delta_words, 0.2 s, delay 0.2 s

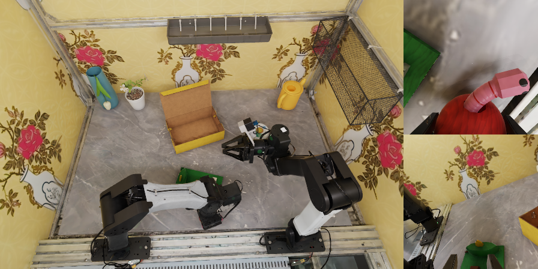R 73 721 412, -100 1 -4, -3 39 92, 27. L 3 884 219, -3 100 -1, 36 0 -93, 57. Camera 919, -1 84 55, 100 2 0

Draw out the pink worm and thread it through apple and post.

R open 1 L left 14 up 75 away 19 tipnear 3 ccw 20 tipright 8 close 10
